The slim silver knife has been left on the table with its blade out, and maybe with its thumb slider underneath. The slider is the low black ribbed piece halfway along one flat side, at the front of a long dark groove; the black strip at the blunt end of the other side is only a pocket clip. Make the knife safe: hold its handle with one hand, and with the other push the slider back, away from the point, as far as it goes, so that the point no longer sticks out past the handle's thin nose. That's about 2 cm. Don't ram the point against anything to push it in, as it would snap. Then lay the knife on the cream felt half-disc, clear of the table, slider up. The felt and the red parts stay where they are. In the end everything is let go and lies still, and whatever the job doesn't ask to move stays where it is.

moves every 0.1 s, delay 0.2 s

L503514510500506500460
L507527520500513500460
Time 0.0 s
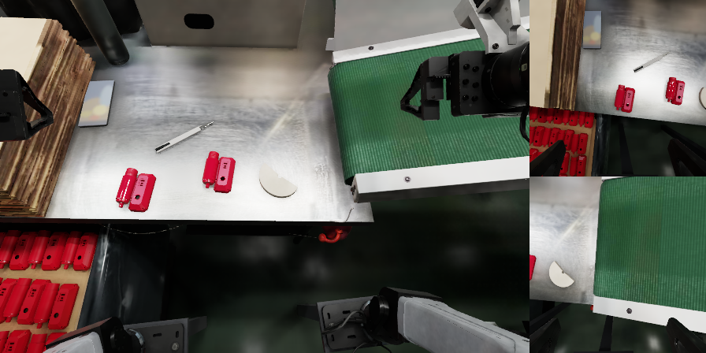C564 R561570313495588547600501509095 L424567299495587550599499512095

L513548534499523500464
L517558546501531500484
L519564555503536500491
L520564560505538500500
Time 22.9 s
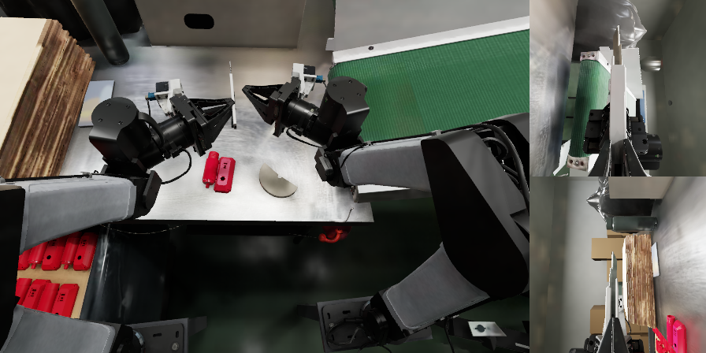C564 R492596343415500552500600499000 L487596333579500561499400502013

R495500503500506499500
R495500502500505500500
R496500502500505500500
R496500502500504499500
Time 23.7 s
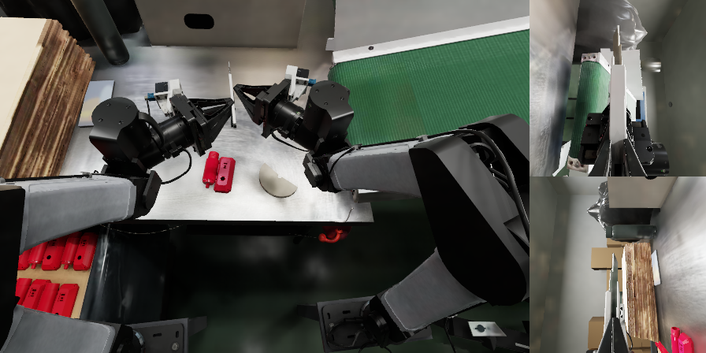C564 R488596343420500560500600499000 L487596333579501562499400502013

R498500498 L502500499
R497500498 L502500499
R497500498
R498500498
R498500498
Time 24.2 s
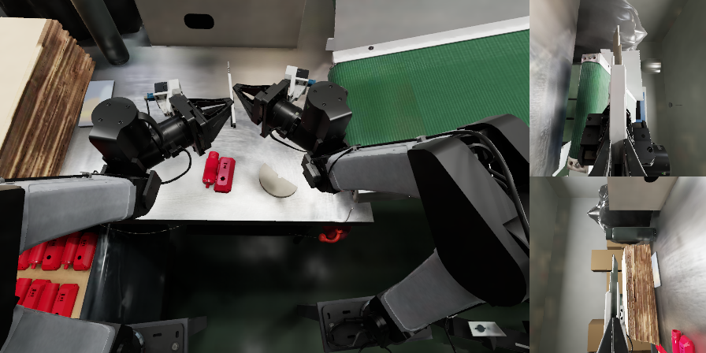C564 R488596344421501562500600499000 L487596333578501562499400502013

R498499498
R498499498
R498499498
R498498498
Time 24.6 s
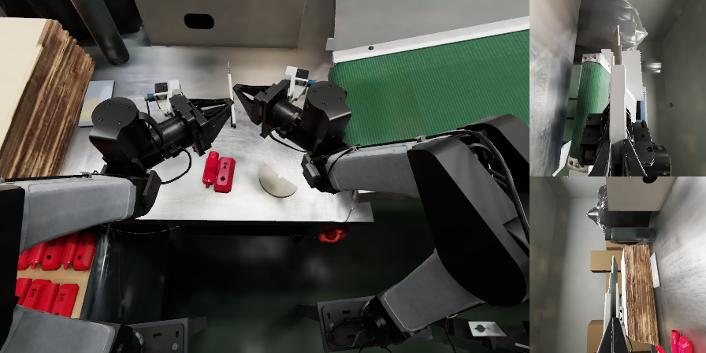C564 R488597344421501562500600498000 L487596333578501562499400503013

R498498498
R498498494500496501500
R497498491500492501500
R497498487500488501500
R497498483500484501500
R497498480500482501500
R496498478500481501500
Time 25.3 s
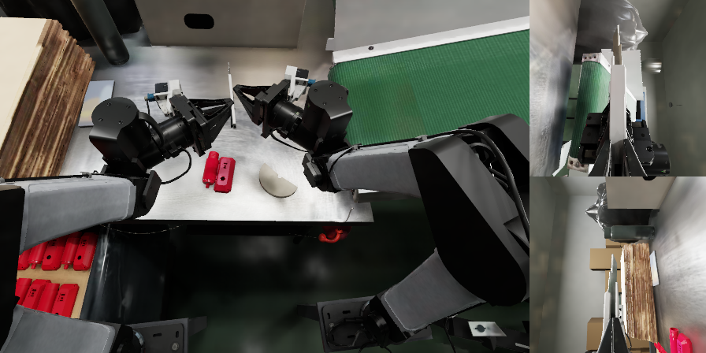C564 R488597344420502560501600498000 L487596333579501562499400503013

R496498476500480501500
R495498474500479501500 L499499502
R494498473500479501500 L498500503
R492498471500480501500 L497500504
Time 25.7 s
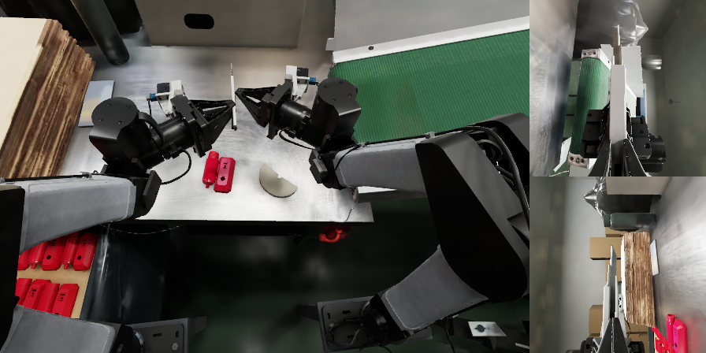C564 R489597341414501551501600498000 L488596332580501559499400503013

R492499472500481501500 L497501504
R492499472500481500500 L497501504
R493499471500481500500 L497501504
R493499471500481500500 L498501503
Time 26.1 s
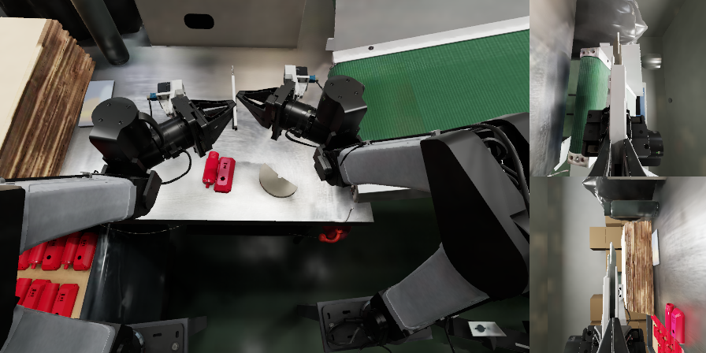C564 R489596339410501543500600498000 L488596332581500559499400502013

R494499474500484501500 L498501502
R494499477500486501500 L499501502
R494499479500488501500
R494499480500489501500
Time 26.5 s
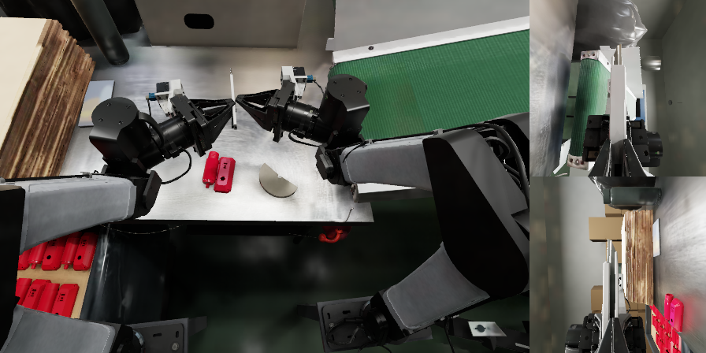C564 R489596336407501537500600498000 L488596332580501561499400502013

R494499480500489501500
R494499480500489501500
R494499481500489501500
R494499481500489500500
R494500482500489500500
R494500482500490500500 L499501501
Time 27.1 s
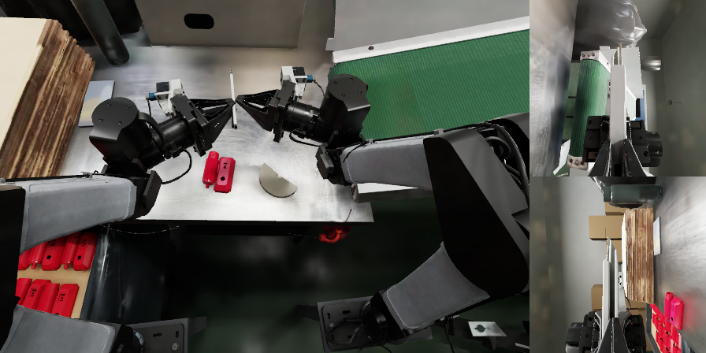C564 R489596336407501536500600498000 L488596332580500561499400502013

R494500482500490500500 L498501501
R493500482500490500500 L498501501
R493500482500490500500 L498501501
R493500482500490500500 L498501501
R493500482500490500500 L498501501
R494500482500490500500 L498501501
R493500482500490500500 L498501501
R498500487500493500500 L498502501
R502500493500496500500 L498501501
R507500497500498500500 L498501501
R511500502500501500500 L498501502
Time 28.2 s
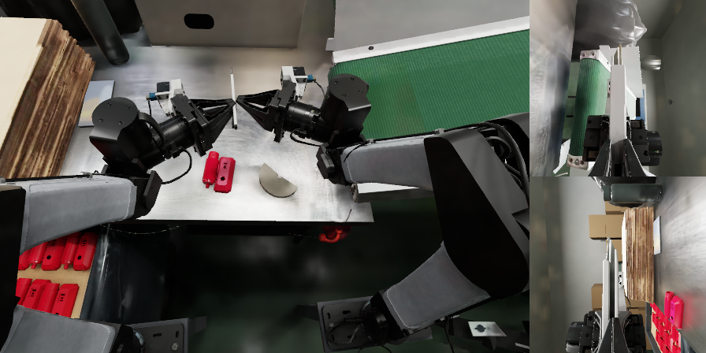C564 R489596336407501536500600498000 L488596332580500560499400502013

R511500509500507500538 L498501501
R512500520500514500538
R513500522500516500526 L501501498
R511500521501516500500 L501501498
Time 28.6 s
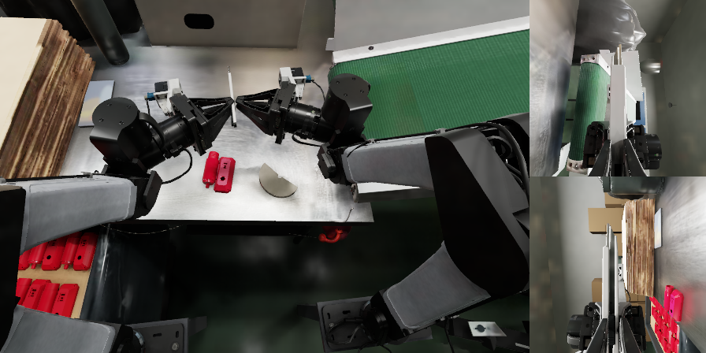C564 R489596334405501531500600498025 L487596333578500563499400502013

R509500520501515500500 L501501498
R506500518501515500500 L501501498
R505500517500515500500 L501501498
R505500518500515500500
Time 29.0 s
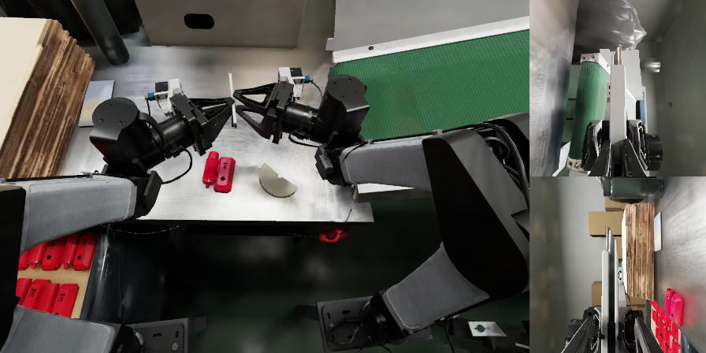C564 R488596334406501534500600498038 L487596333579500562499400502013

R509500519500514500500
R510500519500515500500
R509500519500515500500
R507500518500515500500
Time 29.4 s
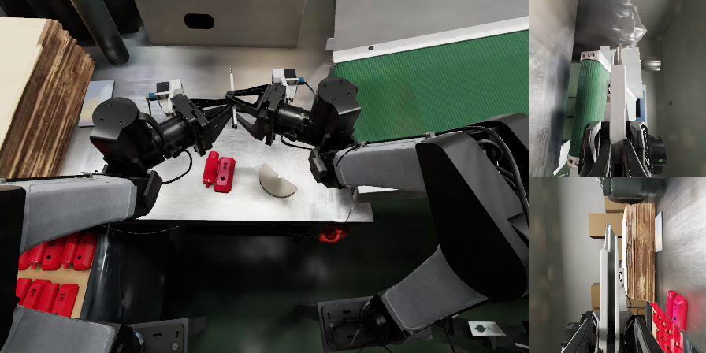C564 R485596334406501535500600498038 L488596333579500561499400502013

R509500518500514500500
R513500519500514500500
R515500520500513500500
R515500519500513500500
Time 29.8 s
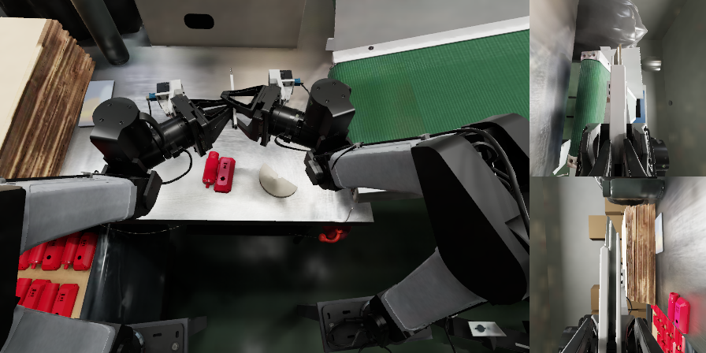C564 R483596334407501537500600498038 L488596333579501561499400502013

R515500518500512500500
R515500518500512500500
R513500516500511500500
R510499513500509500500
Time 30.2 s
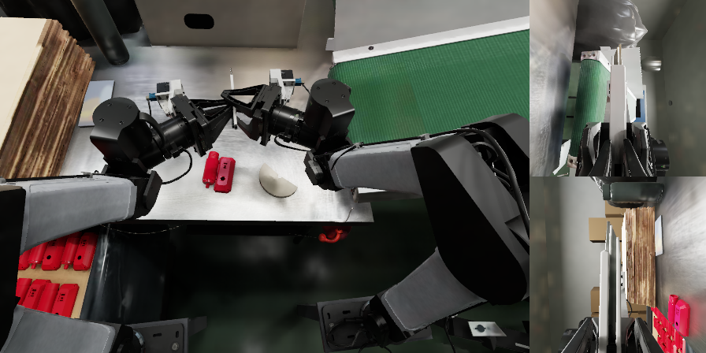C564 R483596335408501539500600498038 L488596333579501561499400502013

R509499511501507500500
R507499507501505500500
R504500504
hold
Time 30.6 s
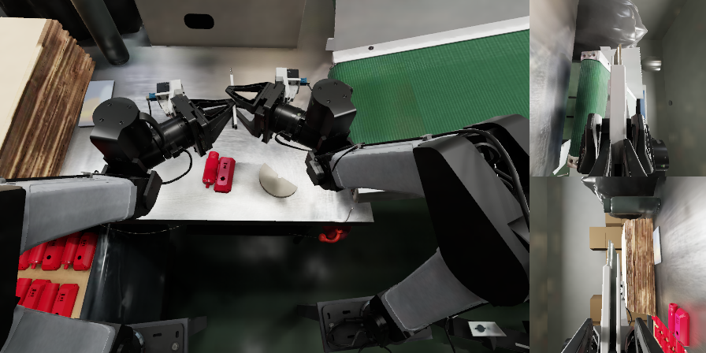C564 R485596337411501545500600498038 L488596333579501561499400502013

hold
R499499499
hold
hold
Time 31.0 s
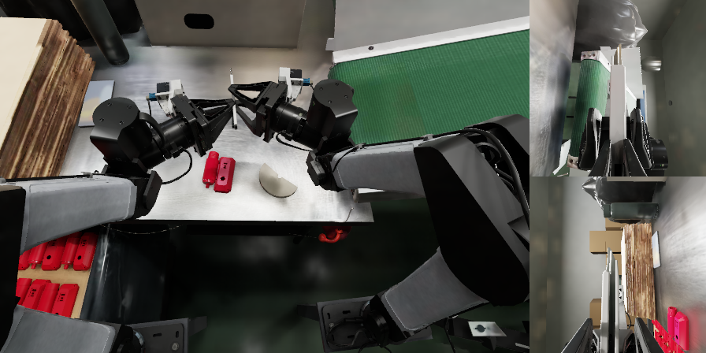C564 R486596338412501547500600498038 L488596333579501561499400502013

hold
hold
R499500499500499500462
R499500499500499500462
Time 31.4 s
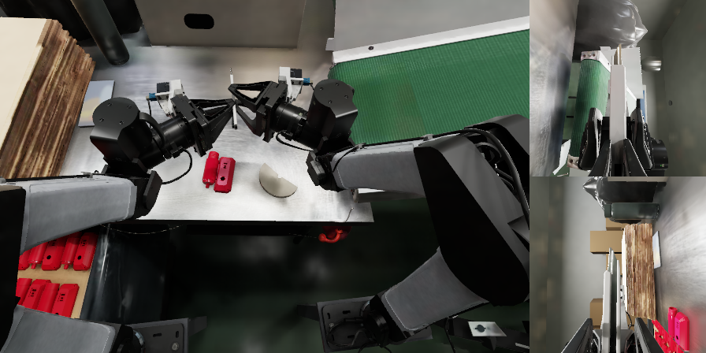C564 R486596338412501547500600499038 L488596333579501561499400502013

R499500499500499500483
R499501500499499500489
R499501499499499500489
R499501500499499500489
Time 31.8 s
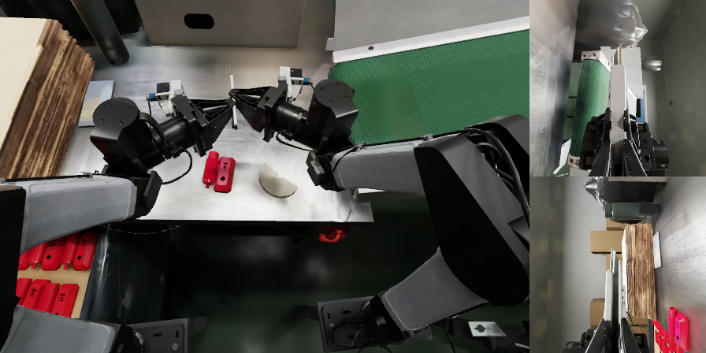C564 R486596338412501547500600499012 L488596332579501561499400502013

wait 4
L500500500501500500533
L500500500500500500533
L500500500500500500525
hold
R501499503
R501499503
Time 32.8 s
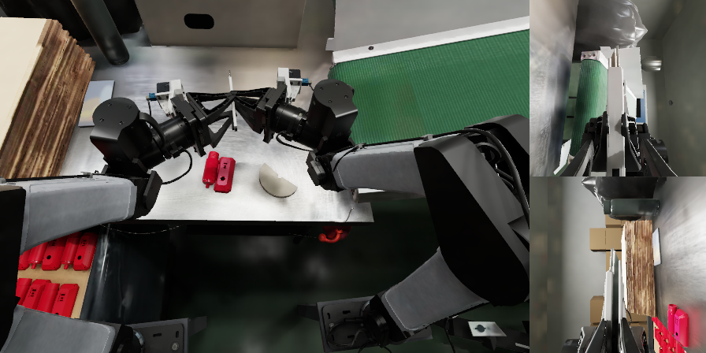C564 R486596337411501546500600498012 L488596332579501561499400502044

R501499503 L486500490
R501500502 L472499479
R513503499502500496490 L452494465499500509500
R525506497503499492490 L440485457500502517500
R529513487508496481490 L446480459498504528500
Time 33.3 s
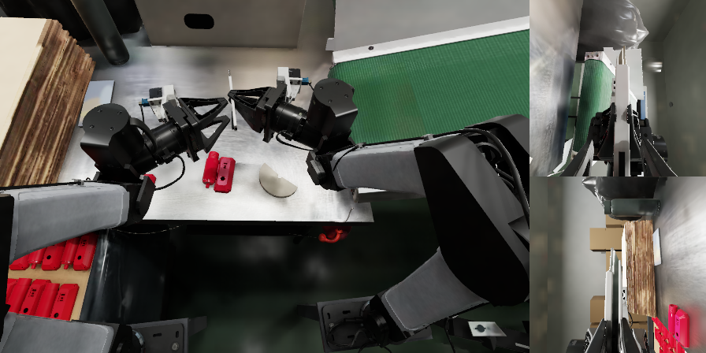C564 R486596338411501546500600498012 L482597329578502562500400504044

R526517474512491472490 L457489462492506536500
R519525463514487464490 L468502469485506537500
R517535459513485460490 L468508467481505539500
R519543460511485458490 L467506464483503536500
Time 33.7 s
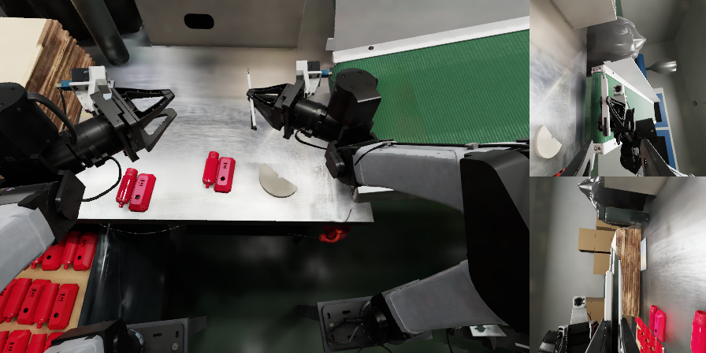C564 R494596339412509548512599505012 L465584322573510567519402494044

R520544461511485457490 L470501463486503533500
R522540463512486457490 L481505466488503525500
R524537463513486457490 L492513471488504515500
R525535463514486457490 L500520478488503506500
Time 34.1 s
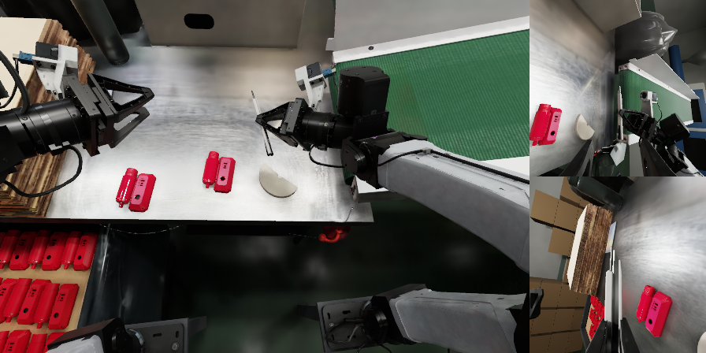C564 R500604328417539540550584523012 L456580319566538565550413501044

R525534463514486457490 L500515486491502502500
R522536467514486457490 L500507493495501501500
R522540471514486456490 L499504496497501501500
R517548481512488459490 L499502498
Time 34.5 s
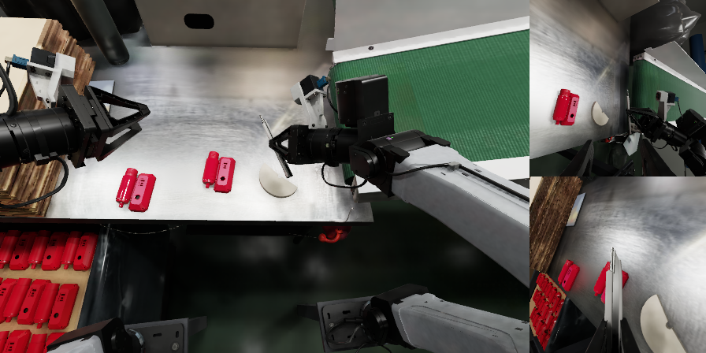C564 R507611320433562539574554541012 L455584313564549560557418506044

R513553488510490461490
R509548497508492468490
R507542502506494474490
R507528503505497483490
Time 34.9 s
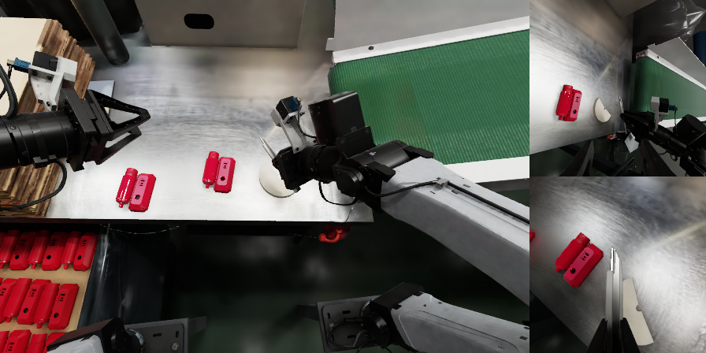C564 R509621315454578542581518555012 L455585312564551558558419507044

R505516501504498490490
R504510498502499495490
R502510495500498496490
R502511493499498497490
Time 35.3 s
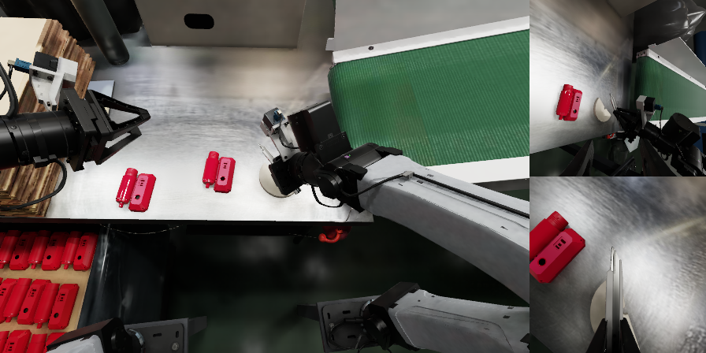C564 R510627317465582545581503558012 L455585312564551558558419508044

R501511492498498497490
R501510492498498498490
R500507495
R500504497
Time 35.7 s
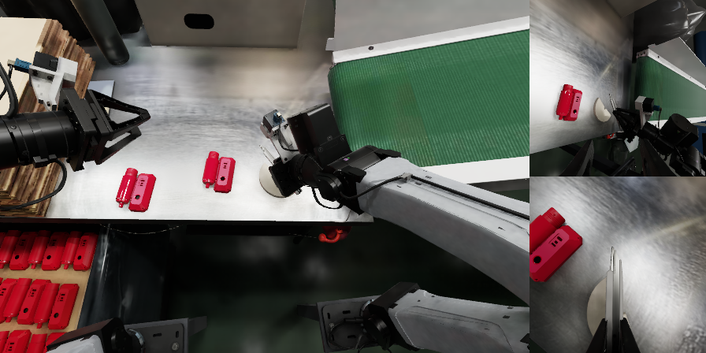C564 R511629316466583545581501559012 L455585312564551558558419508044

hold
hold
hold
hold
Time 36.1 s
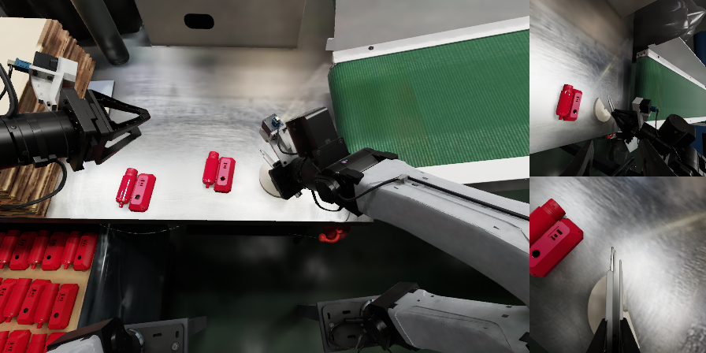C564 R511630315467583544580501560012 L455585312564551558558419508044

R497511500
R493522501
R494525500
R495519502
R497509506503502502490
R496506507503502502490
